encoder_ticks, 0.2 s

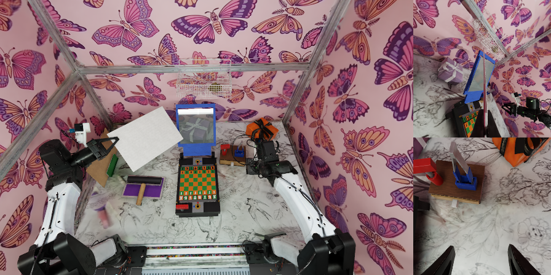R joints 10 70 58 -45 6 7, 316 -267 178, 57 0 -82, 0 -100 0, 60. L joints 26 70 56 1 69 -40, 346 299 340, 72 -69 -7, -39 -48 79, 2. Camera -93 -46 888, 63 -1 -78, -2 -100 -1
2159,2847,2709,1537,2112,2132,60,2339,2844,2686,2059,2831,1591,2

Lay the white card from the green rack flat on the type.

2159,2847,2709,1537,2112,2132,60,2288,2898,2689,2059,2872,1553,0
